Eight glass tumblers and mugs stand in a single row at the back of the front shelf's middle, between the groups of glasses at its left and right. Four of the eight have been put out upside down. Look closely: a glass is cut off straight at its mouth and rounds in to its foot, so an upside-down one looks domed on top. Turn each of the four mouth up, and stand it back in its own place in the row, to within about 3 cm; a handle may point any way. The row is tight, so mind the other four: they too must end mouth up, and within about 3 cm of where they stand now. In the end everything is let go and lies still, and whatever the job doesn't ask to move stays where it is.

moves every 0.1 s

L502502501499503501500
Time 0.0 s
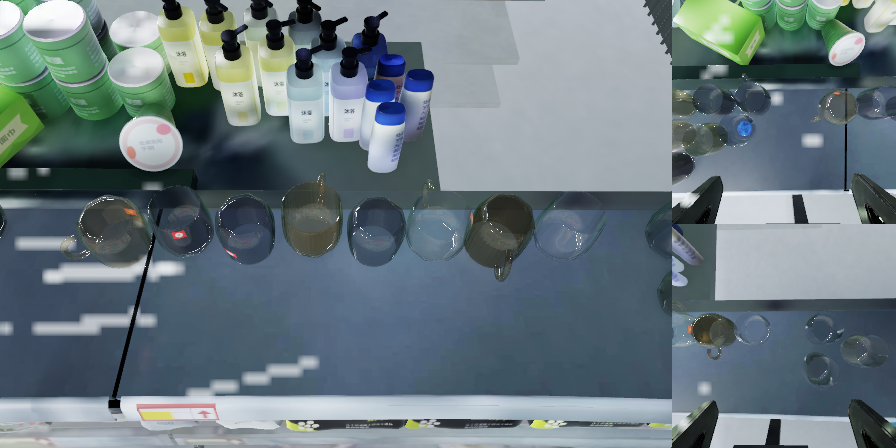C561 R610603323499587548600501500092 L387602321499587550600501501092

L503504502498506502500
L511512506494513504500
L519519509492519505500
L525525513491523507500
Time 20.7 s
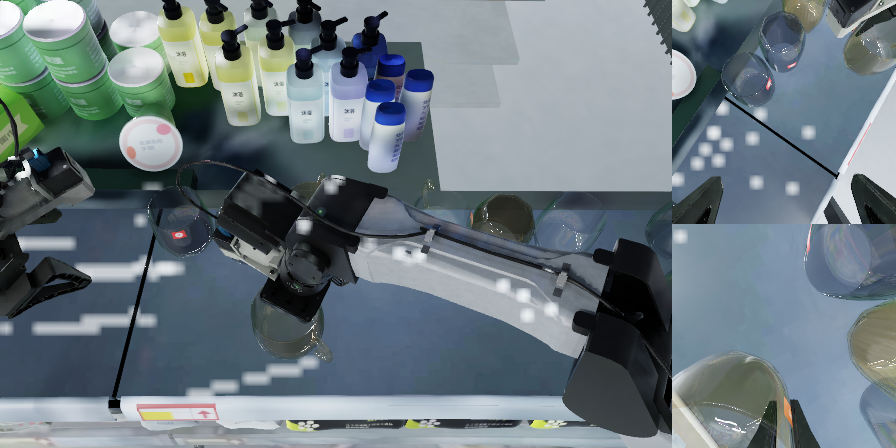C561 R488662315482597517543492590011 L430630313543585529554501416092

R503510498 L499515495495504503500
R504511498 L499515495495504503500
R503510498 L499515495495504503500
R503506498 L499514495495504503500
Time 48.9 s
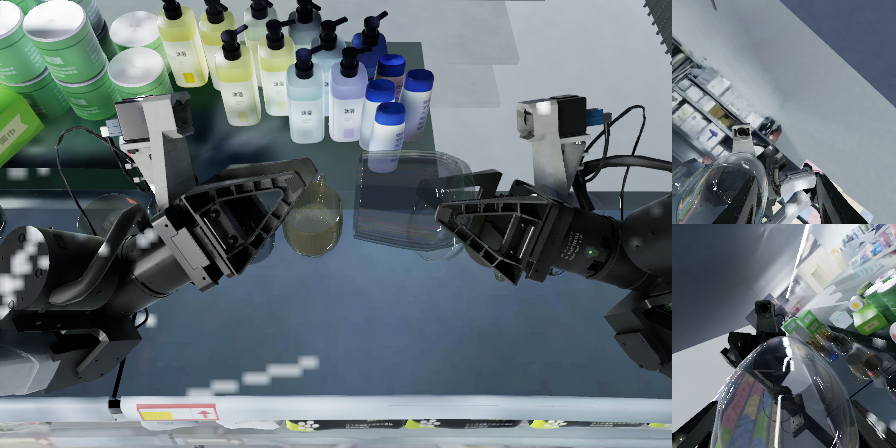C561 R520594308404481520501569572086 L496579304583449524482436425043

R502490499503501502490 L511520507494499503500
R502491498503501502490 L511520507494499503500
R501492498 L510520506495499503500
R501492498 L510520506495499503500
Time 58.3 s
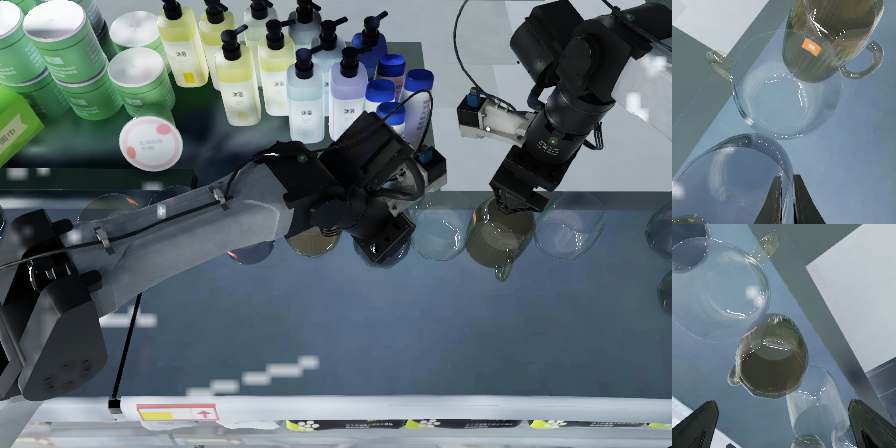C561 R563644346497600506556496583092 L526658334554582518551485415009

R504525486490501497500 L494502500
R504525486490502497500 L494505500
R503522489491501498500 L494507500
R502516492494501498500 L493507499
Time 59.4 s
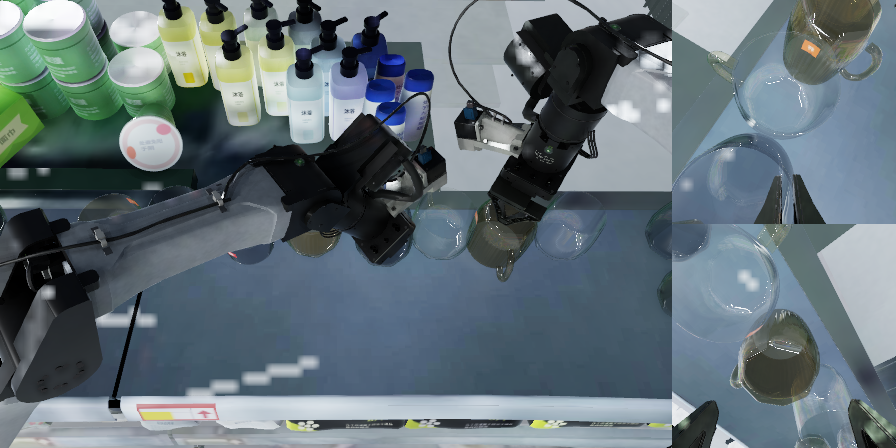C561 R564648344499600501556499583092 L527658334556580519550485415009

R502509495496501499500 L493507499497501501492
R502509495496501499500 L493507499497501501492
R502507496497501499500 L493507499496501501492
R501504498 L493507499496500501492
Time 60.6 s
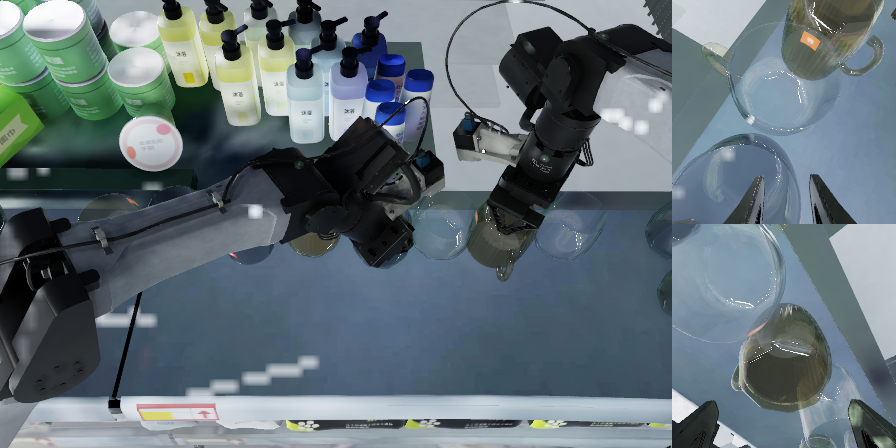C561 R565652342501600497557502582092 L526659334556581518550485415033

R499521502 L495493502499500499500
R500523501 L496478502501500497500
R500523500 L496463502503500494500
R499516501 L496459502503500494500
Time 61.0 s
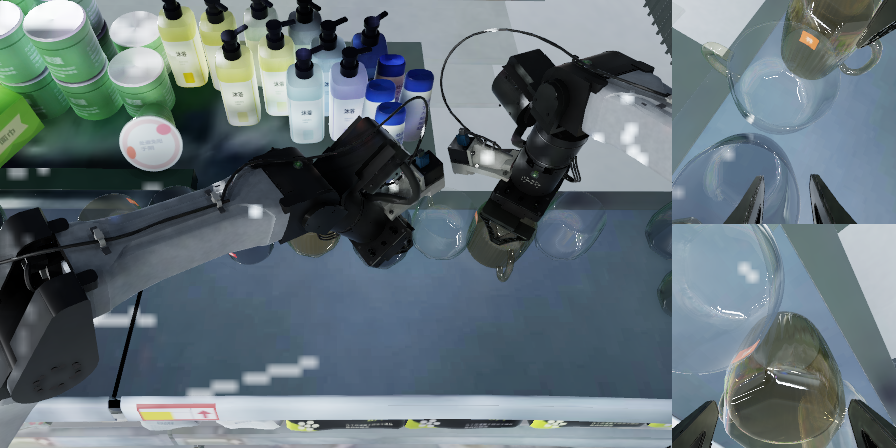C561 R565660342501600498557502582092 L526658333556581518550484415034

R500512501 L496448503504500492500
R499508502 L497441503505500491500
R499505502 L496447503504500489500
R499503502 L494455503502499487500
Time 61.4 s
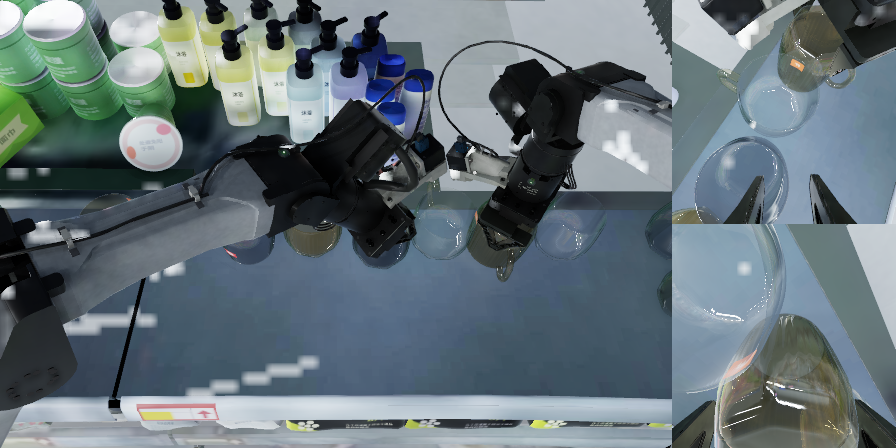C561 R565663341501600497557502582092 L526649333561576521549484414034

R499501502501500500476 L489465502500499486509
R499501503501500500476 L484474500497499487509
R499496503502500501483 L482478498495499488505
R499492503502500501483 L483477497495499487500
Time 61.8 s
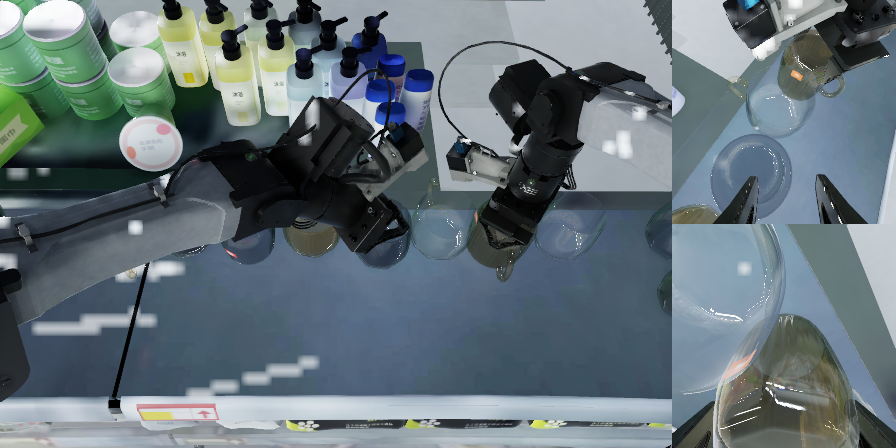C561 R565663341501600497557502582086 L522646334569569521548478415042

R499477503505500502483 L484474496495499487500
R499463504509500503490 L485473495496500487500
R498457505510500504490 L488475496496500489500
R497443508514500505490 L488477496496500489500
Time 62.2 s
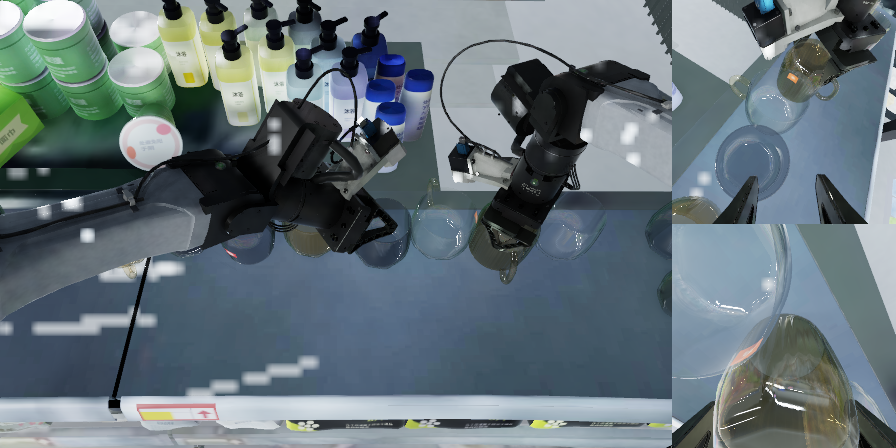C561 R566661340501600496557502582086 L518644333576562520546470416042

R496432510518500506490 L488477497497500489500
R495430513520500507490 L488478497497500490500
R495433507519500507490 L486476497497500489500
R495440498517500506490 L485476496496500487500
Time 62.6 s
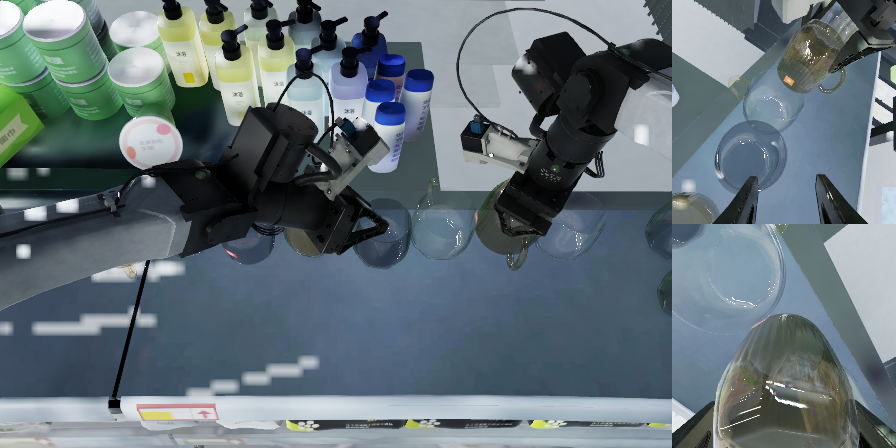C561 R566649340498600505557497582086 L515642332581556519544464417042

R495452484513500505490 L483476496496499487500
R494463473511500504490 L482477496495499487500
R492473463507500506490 L483477495495500487500
R489478462506501509490 L483478495495500487500
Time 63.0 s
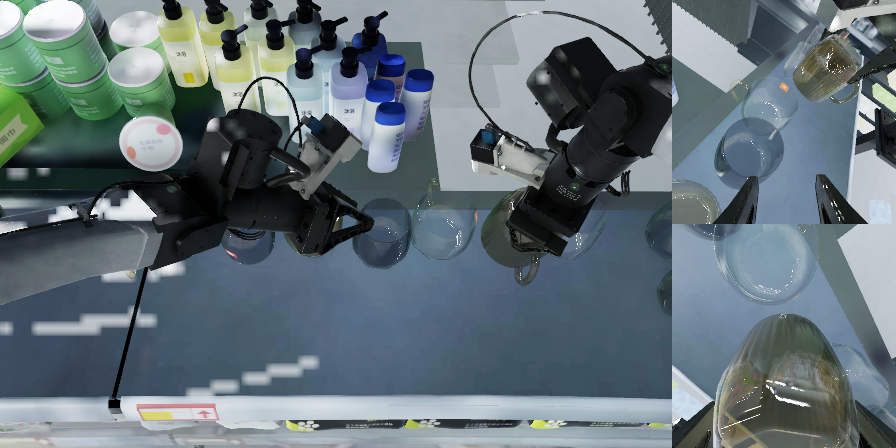C561 R565643329496599509557495582086 L511640332587546519541457419042

R482476468505502517490 L483478494495500487500
R474474471504502524490 L482479494494500487500
R467473481503502529490 L482479494494501487500
R463473487502501532490 L482480495494501487500
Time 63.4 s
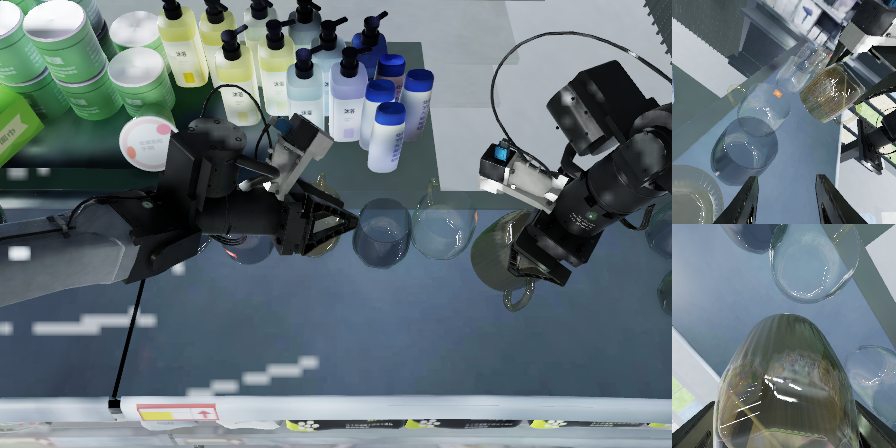C561 R560640321479597510559505580086 L506638331592535519535449422042

R460473492501501533490 L482480494495501487500
R461471493500500534490 L482481494494501488500
R461469493500500534490 L482481494494501488500
R462467494500501535490 L482481494495500488500
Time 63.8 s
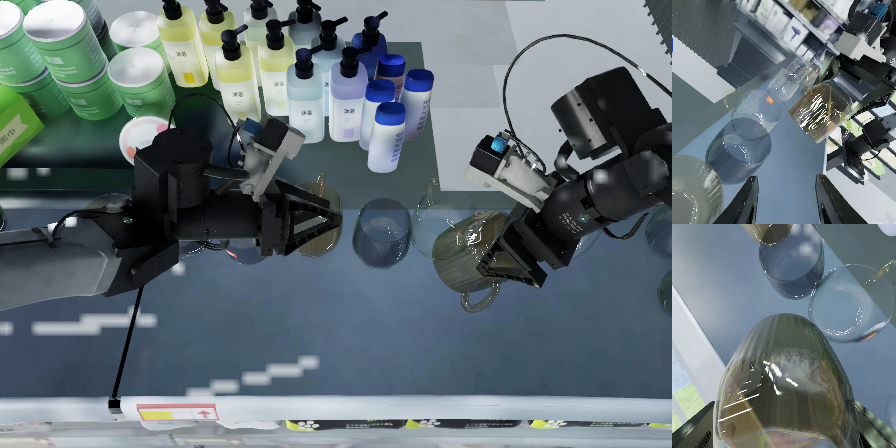C561 R549639320454588508557523579086 L502635330595524518529442424042

R462465493499501535490 L482482494494500488500
R463464492498500535490 L482482494494500488500
R464463491498500536490 L482483495494501488500
R464462490498499536490 L482484495494501488500
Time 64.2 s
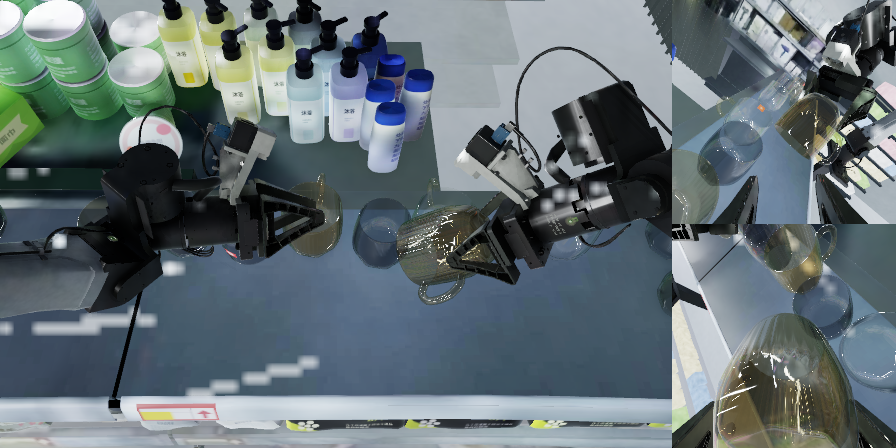C561 R539637320433574508551538577086 L498633329597514519523437426042

R465460487496499535490 L483485495494501489500
R466460486495498535490 L484486495493501489500
R466460484495497534490 L490488495493500489500
R469461481494496532490 L497491496493500491500
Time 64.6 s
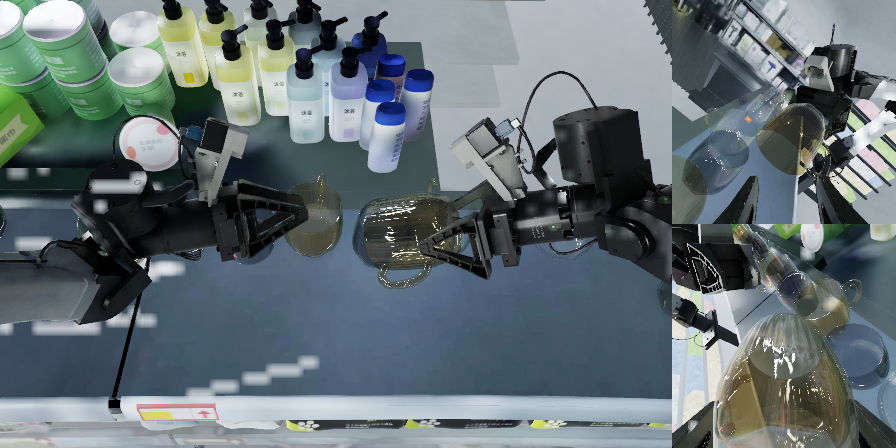C561 R528633322412546512538554575086 L493628327598499519513433427042

R478466480493495524490 L500498498493500494500
R483468481493495521490 L503504500493500497500
R484467485496496520490 L506507500494500499500
R485469487497496519490 L508505499496500500500
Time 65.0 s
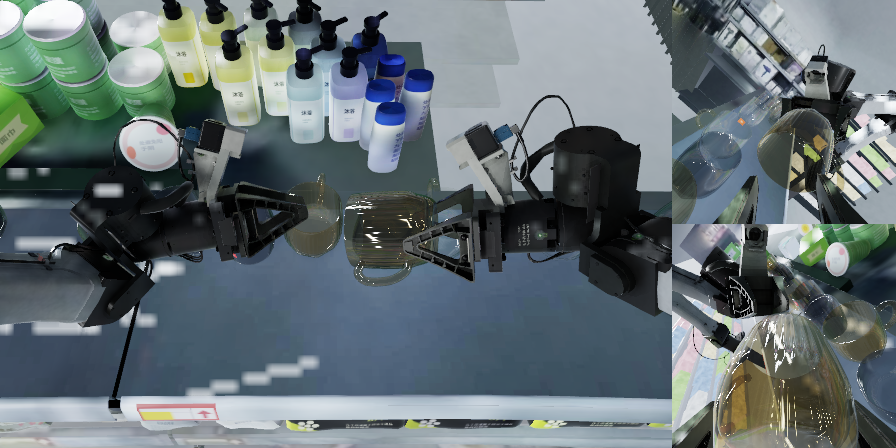C561 R523630320405530510528563573086 L494628327598496519510430430042

R488474487496496516490 L508502500
R490478489496496515490 L506499501
R490482491496496516490 L504498503
R490486492495496516490 L504497503
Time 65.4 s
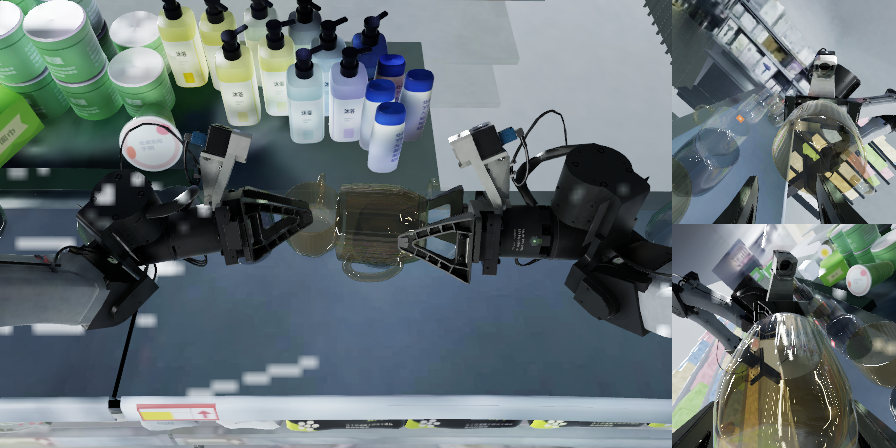C561 R519625318401513510516566573086 L495629326598496518510428431042

R493489493494496512490 L504497503
R495490494494497512490 L504497503
R496486495497498515490 L504497503
R496487495497498511490 L504497503
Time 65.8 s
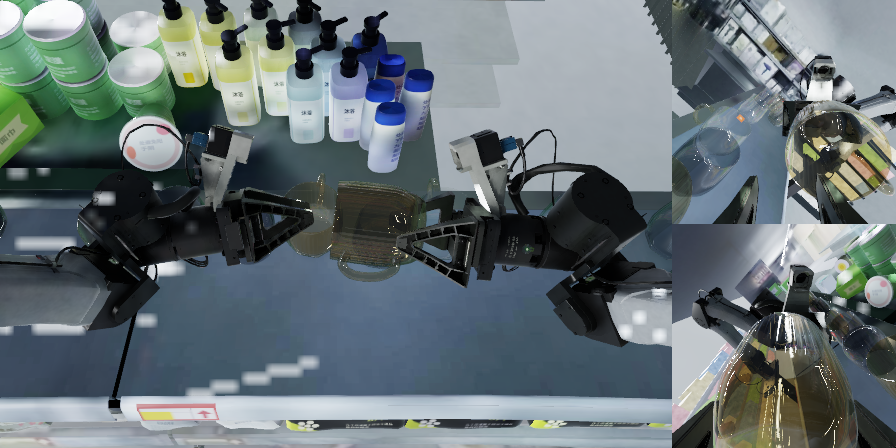C561 R517624317400498508504570572086 L495629326598497518510428431042

R498492497495498505490 L503496503
R499489498498499503490 L502494503
R499485498503499503490 L502494502
R499484498505499503490 L501495502
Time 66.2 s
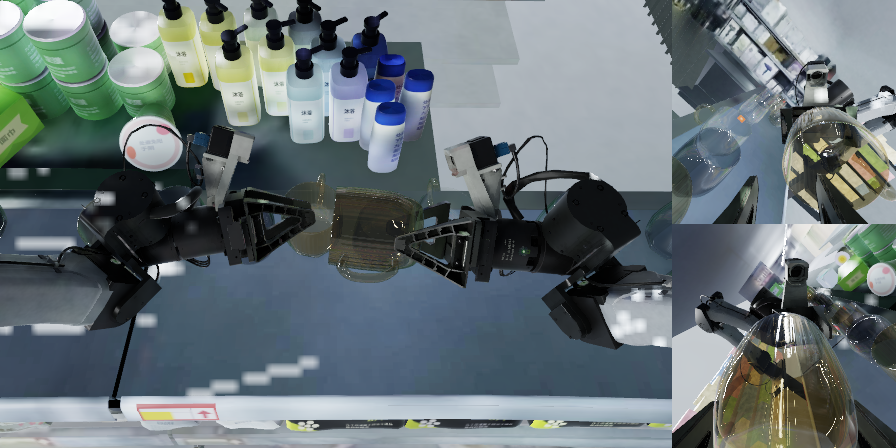C561 R517626317400497507503576565086 L496629326598497519511428432042

R499484498505499503490 L501495502
R499484498505499503490 L501495502
R499484498505499503490 L501495502
R499485498506499503490 L501495502
R499484498506499503490 L501496501
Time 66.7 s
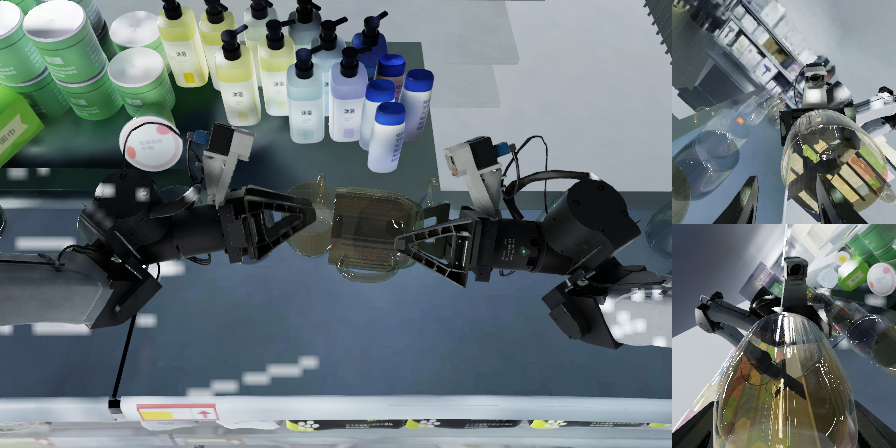C561 R517625317400497507502576565086 L496629327598496519510428431042

R500485499506499503490 L500498501
R499486499505499503490
R499486499505499503490
R500487499505500502490
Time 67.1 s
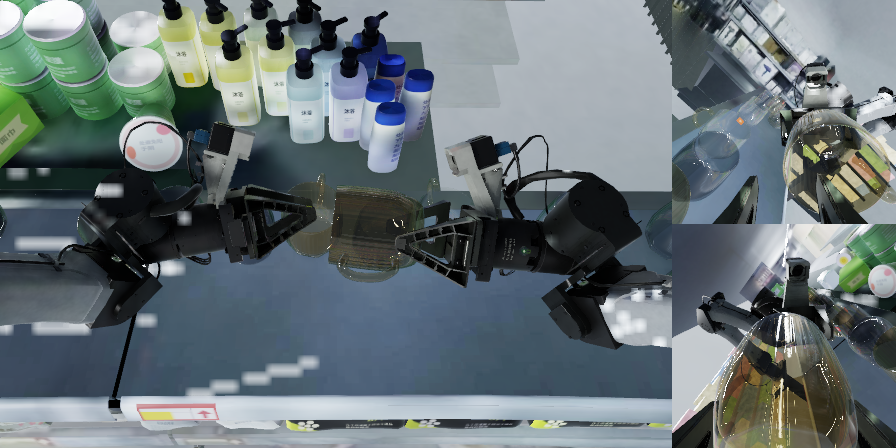C561 R517625317400496507502576565086 L496628327598496519510428431042

R499487499505500502490
R499487499505500502490
R500487499505499502490 L503500500499500499500
R500487499505499502490 L506501500498500498500
R500487499504499502490 L516503499497500498500
R500487500504500502490 L525505498496500498500
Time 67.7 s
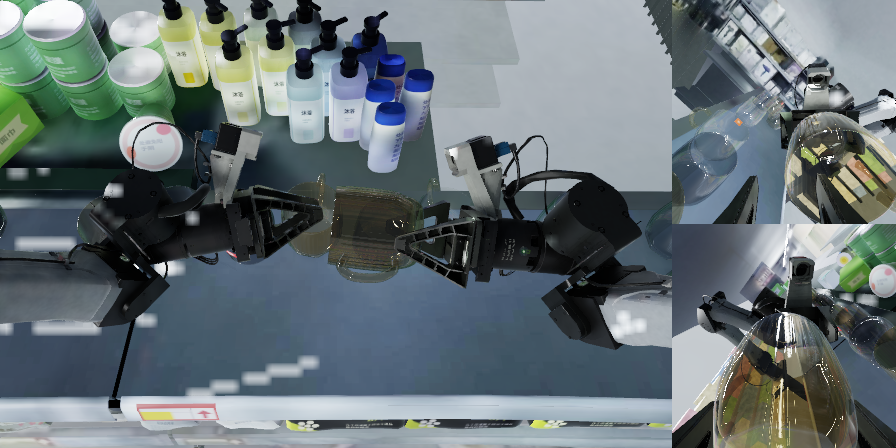C561 R517625316400496507502576565086 L498629327598495519510427432042

R500487500505500502490 L530503497497500498500
R500487500505500503490 L530502498
R500487499505500503490 L522500500
R500487499504500502490 L515500501
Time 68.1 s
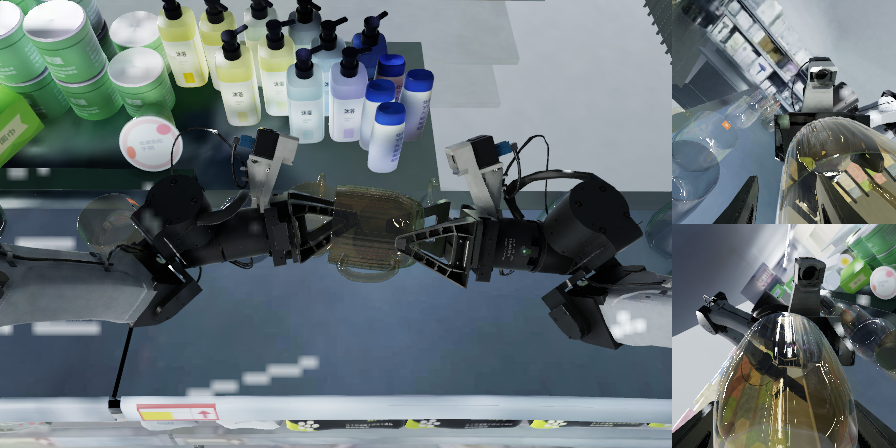C561 R517624316400496507501575566086 L508629326598494517507426433042

R500489499504499502490 L507501502
R500489499504499502490 L503502502
R500488499504500502490 L501503500500499501460
R500488500504500502490 L501503500500499501460
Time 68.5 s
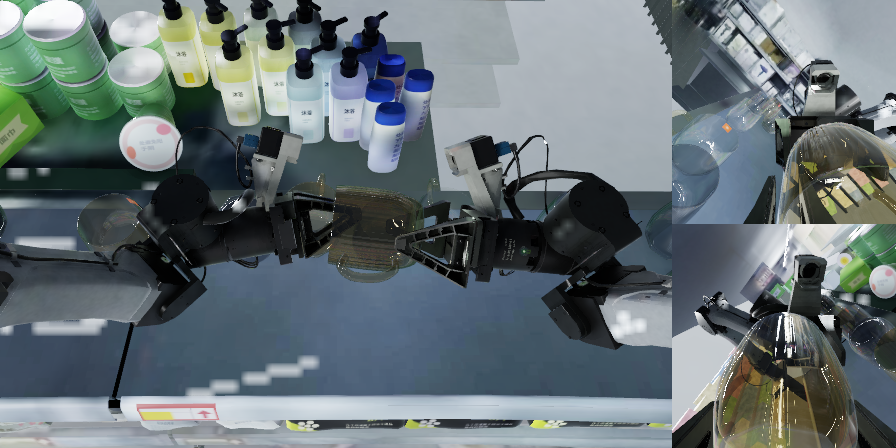C561 R517625316400496507501576565086 L509629326598494518508426434014

R500488499504500502490 L501503500500500501483
R499488499506500502490 L501502501500499500491
R499488500506500502490 L501502501500499500491
R499488499506500502490 L501503501500499501491
R499488499506500502514 L501503501
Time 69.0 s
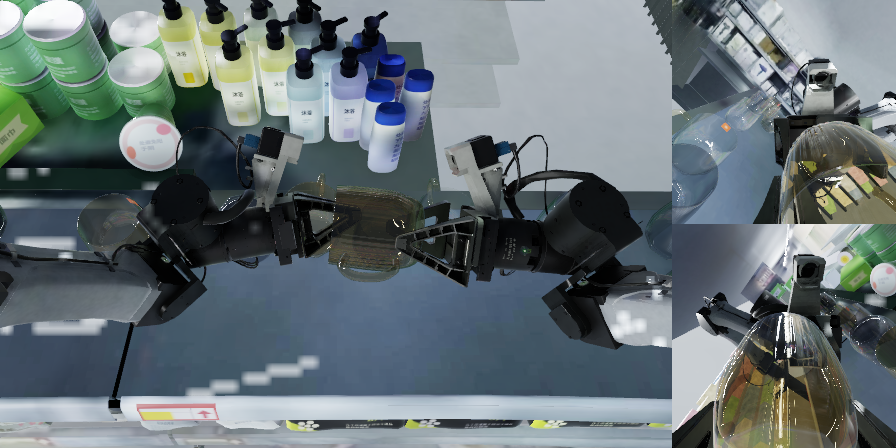C561 R517625316400496507501576564086 L509629326598494518508426434010

R499488500506500502507 L501502501
R499488500506500502506 L501502501
R499488499506500502500 L501501501500499500492
R499488499506500502500 L501501501500499500492
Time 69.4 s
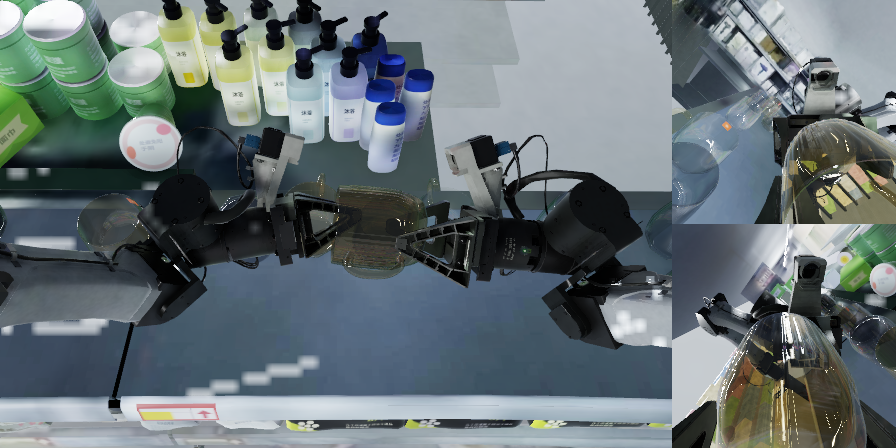C561 R517625316400496507501577564092 L509630326598495518508425434009

R499488499506500502500 L501501500500499500492
R504489499506500502500 L499501501
R508489498506500502500 L497501501
R521490497506500502500 L491501501
R532490495506500502500 L485501502
R541492494504499501500 L484501501501499501492
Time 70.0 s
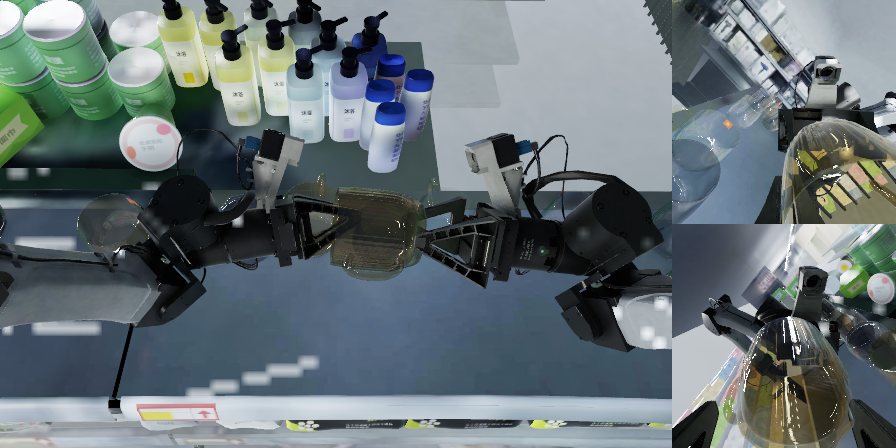C561 R523623317401493509501573568092 L509631326598496519509425435009

R542497492502498499500 L484499500501500503492
R536501491502497492500 L488497497504501509492
R530502490504497486500 L491493492507503514492
R526497488513496482500 L494483488512504516492
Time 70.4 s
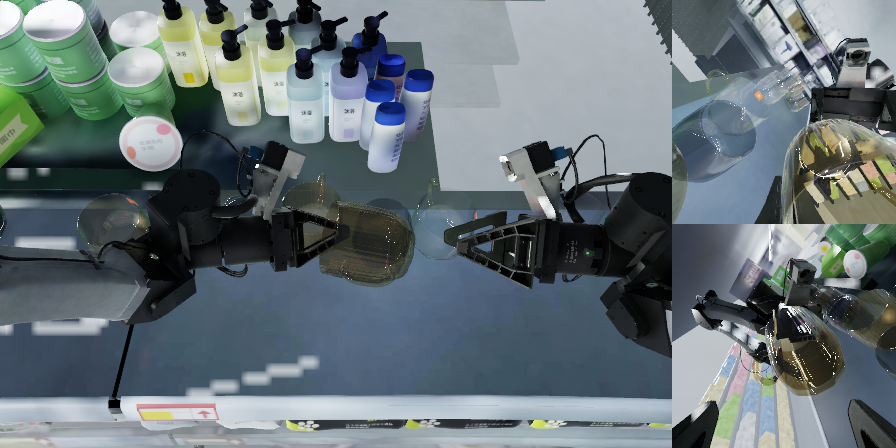C561 R535629315401509508512583555092 L506643326597519518526422443009

R525487493525494481500 L497472489517506514492
R524479500534493481500 L502464493520507513492
R524479504539492481500 L505462495522507512492
R524484506538492480500 L507465493521507513492
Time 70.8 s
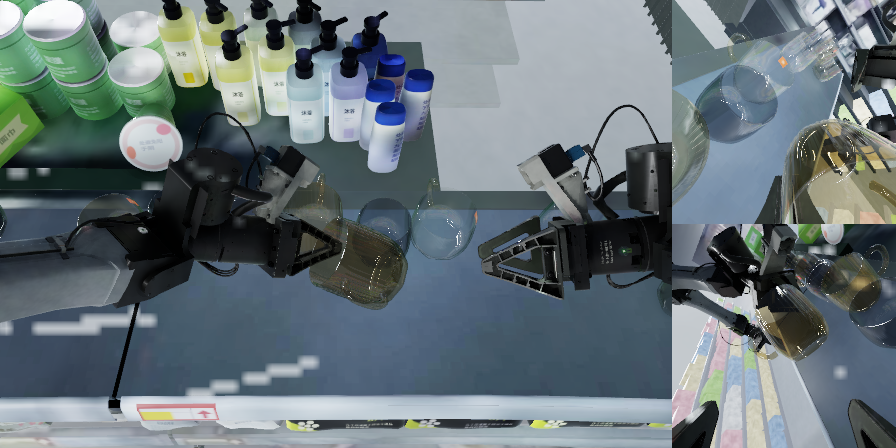C561 R543630311405532503527576559092 L504646323589545513543433440009

R525489509536493478500 L508468494520508514492
R526493510532493477500 L508469495519507514492
R527497511528494475500 L508469498519507513492
R528501511524495474500 L509474498518507514492
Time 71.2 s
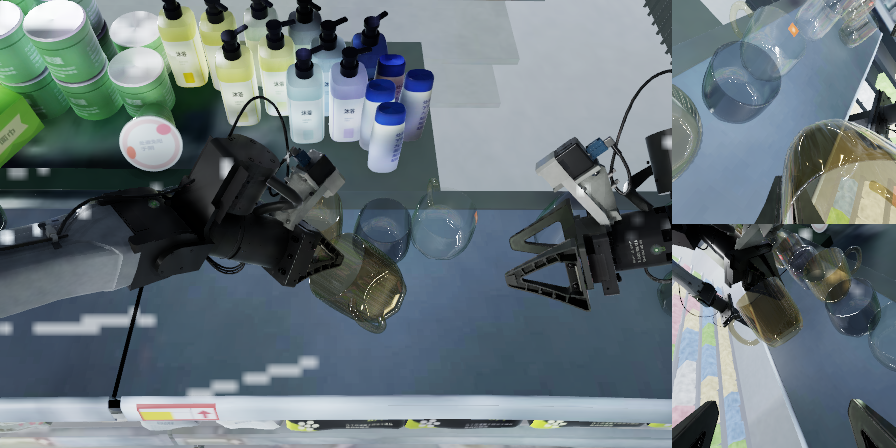C561 R550629311415552506538553576092 L504646319575565511554450432009

R529503511521496473500 L509480499516507516492
R531504510518497473500 L510487499514507517492
R532503509517497473500 L509495500512506518492
R532501508516498473500 L508498500511505519492
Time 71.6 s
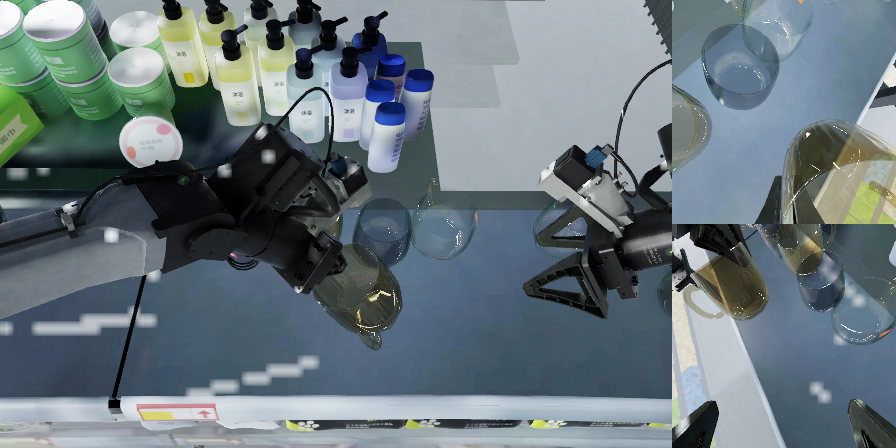C561 R558633311431572510546532583092 L504647317556582512560470426009

R532499506516498473500 L508497500511505519492
R528496505515498474500 L509496501511505519492
R524495505513498475500 L509496501511505519492
R515493505510498483500 L508498502511505519492
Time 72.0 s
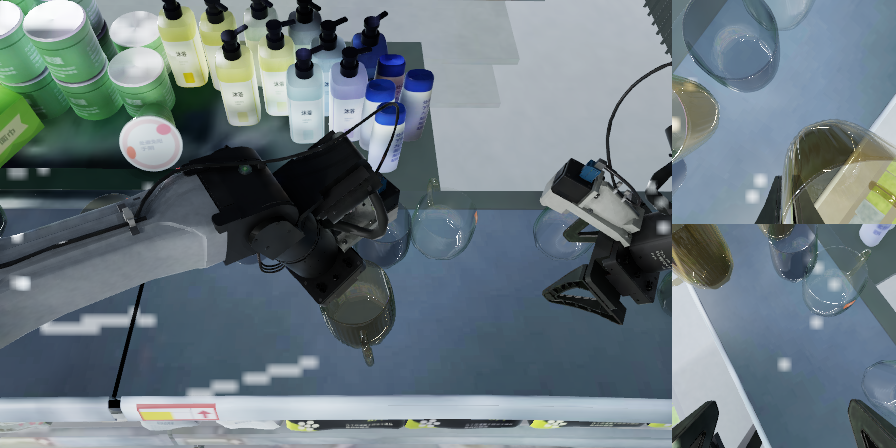C561 R566635312449584517550512586092 L505649315534593513561488422009

R510492505508499489500 L508499502510504519492
R506490503506500495500 L507505504509503514492
R503489502505499498500 L507511506508503510492
R501488502505499499500 L503515505506502505492
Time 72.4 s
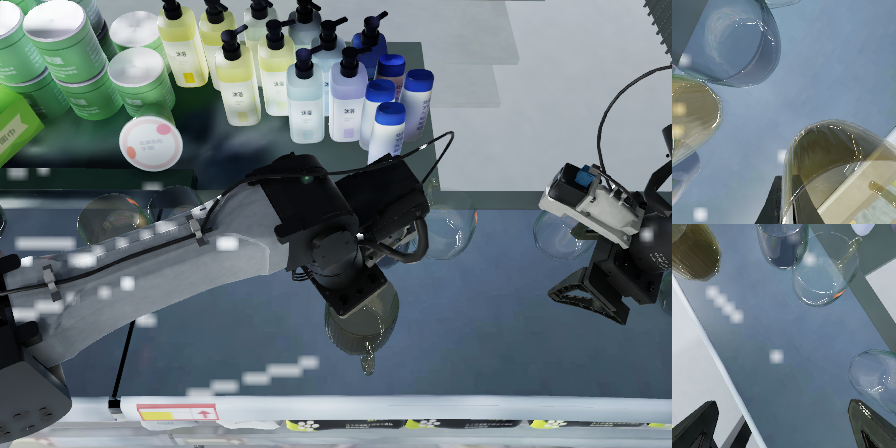C561 R568636313457588520551505586092 L506653314515597516559504419009

R500488502504499500500 L501514504505502502492
R500488502504499500500 L501513502503502500492
R500488502504499501500 L496514498
R499488502504499501500 L497511497
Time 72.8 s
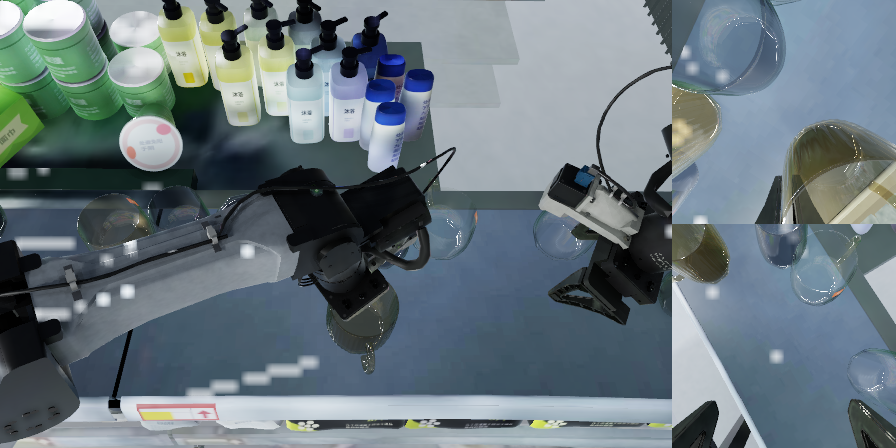C561 R568636313458588520551504586092 L507658315514597519559508419009

R499488502504499501500 L498510497
R499488501504499501500 L498509497
R499488502504499501500 L497510497
R499488502504499501500 L497509497
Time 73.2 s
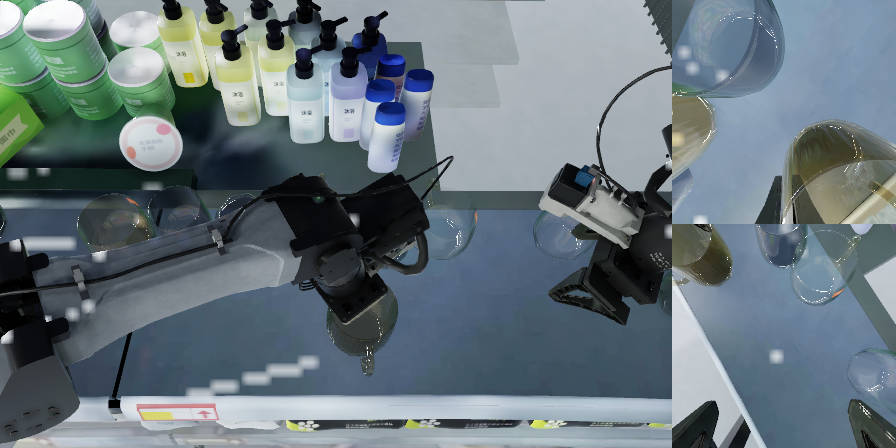C561 R568636313458588520551504586092 L507661315514597519559508419009

R499488501504499501500 L497508497
R499488502504499501500 L497505497
R499488502504499501500 L497503497
R499488501504499501500 L496503497
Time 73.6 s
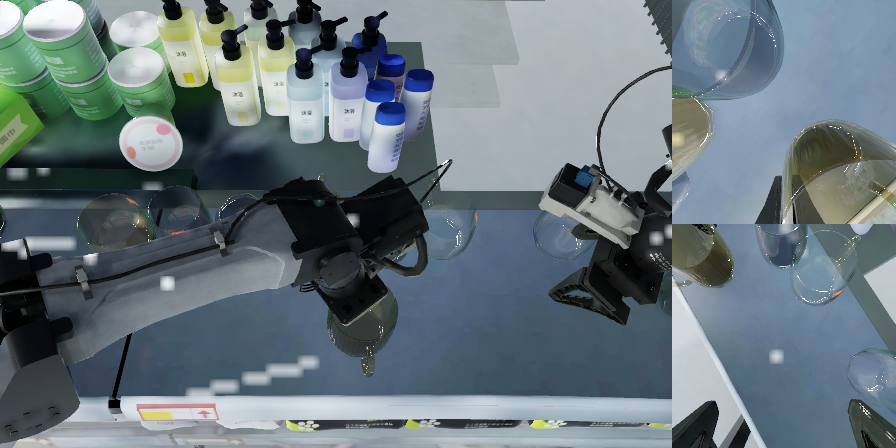C561 R568636313458588521551504586092 L507662316514597520559508419009

R499488502504499501500 L496503497
R499488502504499501500 L496503496
R499488502504499501500 L496503496
R499488502504499501500 L496503496
R499488501504499501500 L496503496
R499490501503499501500 L496503497
R499493500 L496503496
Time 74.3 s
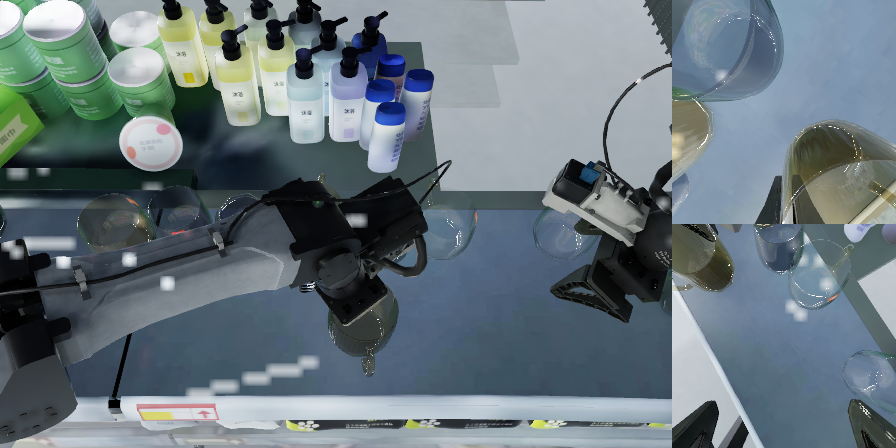C561 R568634313457588523551502586092 L507662316515597520558508419009

R499496500 L496503497
R499496500 L496503497
R499496500 L496503496
R499497500 L496503497
R499497500 L496503497
R499497500 L496503497
R499497500 L496503497
R499498500 L496503497
R499498500 L496503496
L496503497
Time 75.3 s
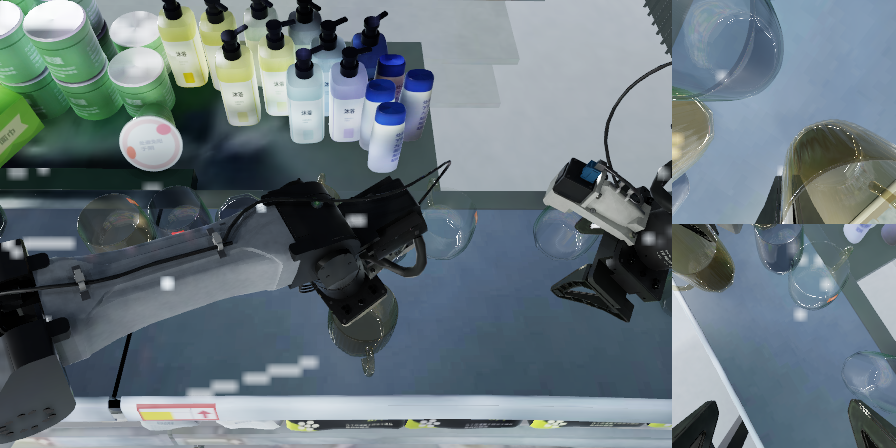C561 R568634313457588523551502586092 L507662316515597520558508419009

L496503497
R499498500 L496503497
R499498500 L496503497
L496503497
L496503497
L496503497
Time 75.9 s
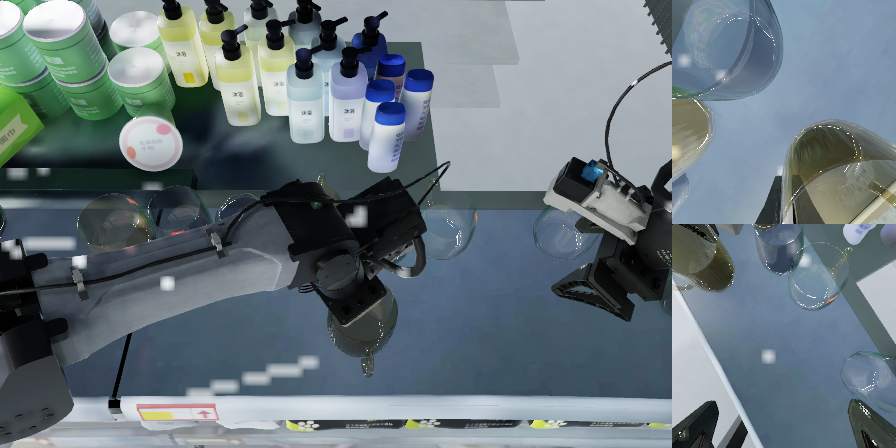C561 R568633313457587523550501586092 L507662315515597520558508419009

L497503497
L498503498
L498503498
L498503498500500501526
L498503498500500501526
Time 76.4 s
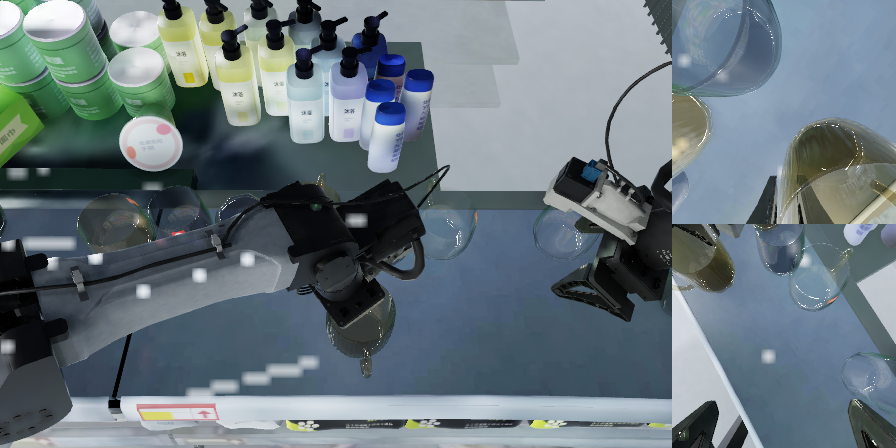C561 R568633313457587523550502587092 L507663315514597520557508419016

L499501499500500501518
L502495503
L502495504
L503494504
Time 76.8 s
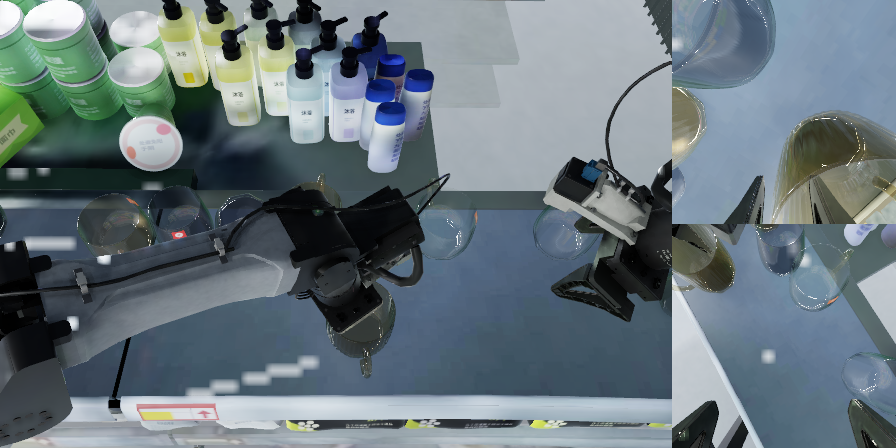C561 R568633313457587523550502587092 L506665314512597519556509418033

L504490504502498497500
L504486504502498496500
L504471504503498493500
L504456505505498490500
L504452504505498489500
R498501500500499499500 L504446504506498487500
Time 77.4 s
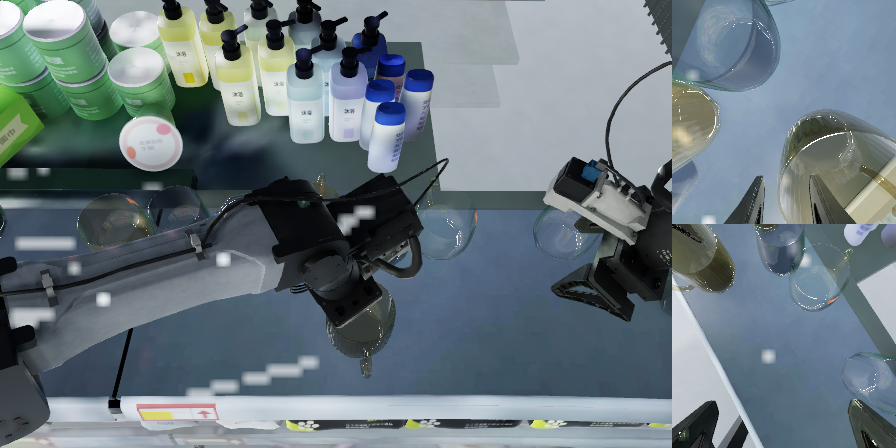C561 R568633313457587523550502587092 L506656314518596522557508418033

R496501500500499498500 L503447504506498488500
R496501501 L503457504505498490500
R487504502498500495500 L500465504504499490500
R478507503497501492500 L498471504504500491500
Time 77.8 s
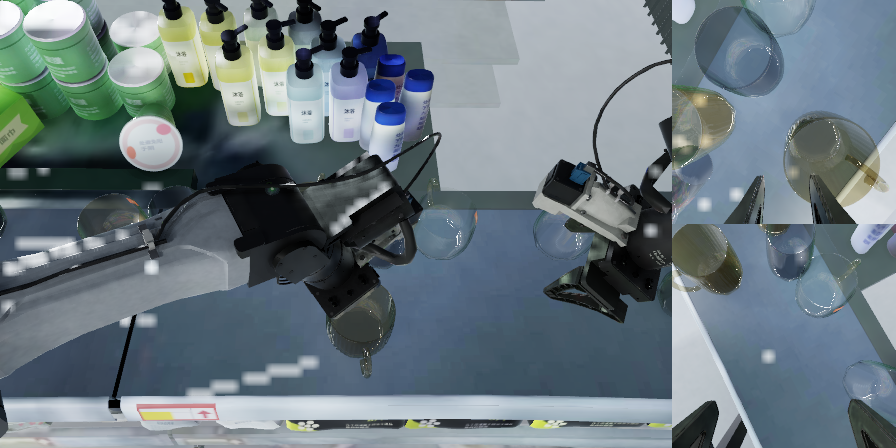C561 R563632312457588521545500589092 L506647314525593526557507418033

R469510505496502490460 L486474503503502490500
R468512507496505489460 L476476504503503489500
R467512510497507489472 L466476502502505489500
R467511510498507489490 L462475505502505489500
